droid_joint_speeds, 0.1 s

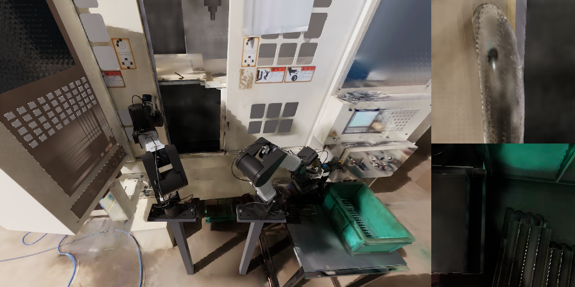R joints -57 62 24 -17 14 22, 111 -438 202, 10 -60 -79, -99 -13 -3, 63. L joints 31 58 44 8 35 4, 344 295 465, 99 -6 -9, -6 -100 0, 12. Camera -408 -1 869, 78 1 -62, 1 -100 0

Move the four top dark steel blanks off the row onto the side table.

[-0.03, 0.51, -0.22, 0.72, 0.04, 0.13, 0.32, 0.00, 0.00, 0.00, 0.00, 0.00, 0.00, 1.00]
